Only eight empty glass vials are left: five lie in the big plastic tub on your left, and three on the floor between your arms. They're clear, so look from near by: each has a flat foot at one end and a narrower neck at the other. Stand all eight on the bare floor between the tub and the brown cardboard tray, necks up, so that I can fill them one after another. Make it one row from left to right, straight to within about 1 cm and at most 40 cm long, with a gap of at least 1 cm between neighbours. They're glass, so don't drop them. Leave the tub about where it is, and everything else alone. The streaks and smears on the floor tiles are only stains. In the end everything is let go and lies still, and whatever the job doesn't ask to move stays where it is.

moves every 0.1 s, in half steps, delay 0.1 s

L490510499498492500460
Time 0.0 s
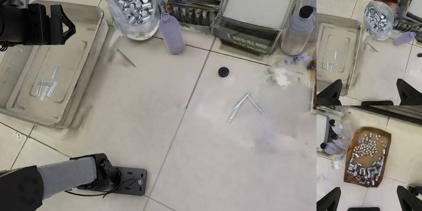C566 R589599313506588547600498491092 L415600330506589546599500486092

L480520498498484500460
L458540501496464502462
L438550501496446502480
L413570500498424504491
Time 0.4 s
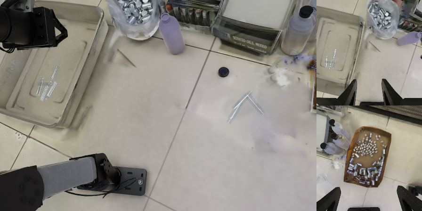C566 R589599313506588547600499491092 L411607332501591542600500498034

L397582500499408506500
L385598497499396508500
L377606498501390510500
L375612496503386512500
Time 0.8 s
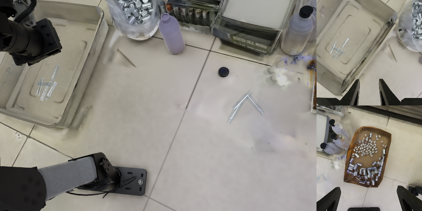C566 R589599313506588547600499491092 L394624334479590538590503543034

L375614494506386513500
L376610492510390519500
L378606490515392522500
L394592486515406522500
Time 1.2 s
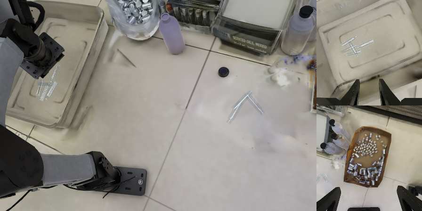C566 R589599313506588547600499491092 L376645337456587523555506583034

L407580482515418522500
L436550489514442519500
L457528493512462515500
L475508495509478511500
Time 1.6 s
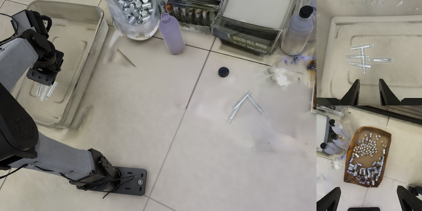C566 R589599313506588547600499491092 L366657336443582513526503597034

L481500492505486507500
L485500492500490504500
L487500491500492504500
L487498493498492504500
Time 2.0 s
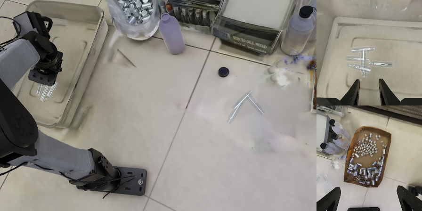C566 R589599313506588547600499491092 L365657336442581512522501597034

L489498493498494504500
L491498495498494504500
L494496499
L496498500
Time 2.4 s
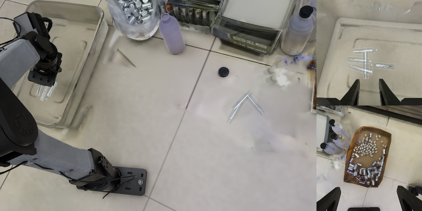C566 R589599313506588547600499491092 L364657335440579510520502598034

hold
L498496502
L498496502
L498496504
L500496504
L500496504
L500494504
L500496504
L500496504
